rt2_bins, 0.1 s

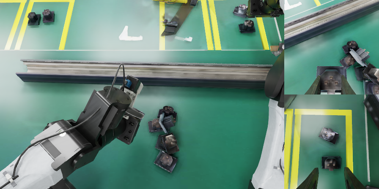R 610 -316 92, 53 1 -85, 2 -100 1, 45. L 223 75 124, 58 -30 -76, -46 -89 0, 32. Camera -5 1 699, 44 7 -89, 4 -100 -6

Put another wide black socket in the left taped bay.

0 128 128 126 128 128 128 130 128 128 127 129 129 128 255
